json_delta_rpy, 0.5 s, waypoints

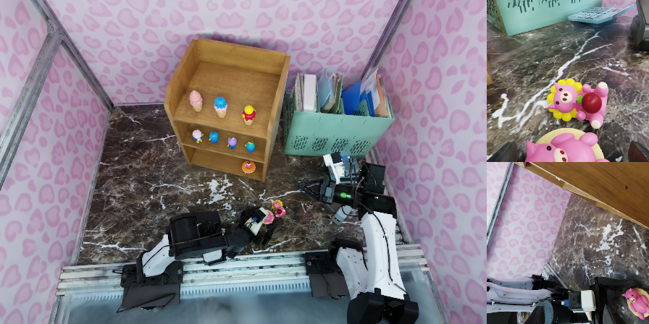R 191 -193 238, 40 88 -26, 34 -41 -84, 43. L 164 -89 25, 62 -74 -27, -76 -65 3, 82. Camera -110 2 972, 47 -2 -88, -6 -100 -1

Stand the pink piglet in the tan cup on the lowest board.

{"right": {"position": {"x": -0.4, "y": 0.2, "z": -0.1}, "rotation": {"roll": -0.1, "pitch": -0.2, "yaw": -0.4}}, "left": {"position": {"x": 0.9, "y": 1.2, "z": -1.3}, "rotation": {"roll": 0.3, "pitch": 0.3, "yaw": 0.3}, "grip": 0.45}}
